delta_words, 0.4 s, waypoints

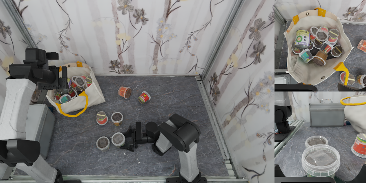R -68 864 330, -99 14 -2, -3 -1 100, 51. L -362 601 494, 1 79 61, 100 -3 2, 74. Camera 895, 1 78 62, 100 -2 0

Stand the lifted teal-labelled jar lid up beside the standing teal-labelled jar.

R right 6 down 21 near 7 tipright 2 close 41 L left 8 down 9 away 7 tipnear 1 ccw 1 tipleft 2
